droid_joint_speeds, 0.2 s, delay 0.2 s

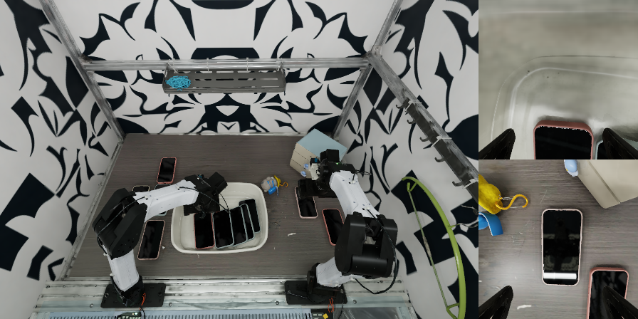R joints -8 86 66 -53 -4 -8, 321 -337 114, 28 3 -96, 2 -100 -3, 90. L joints -43 107 74 -51 -19 -50, 297 102 46, 27 18 -95, 16 -98 -14, 90. Camera -128 -42 885, 63 -1 -78, -2 -100 0

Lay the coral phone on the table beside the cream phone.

[0.00, 0.00, 0.00, 0.00, 0.00, 0.00, 0.00, 0.01, 0.05, -0.06, 0.07, 0.02, 0.01, 0.00]
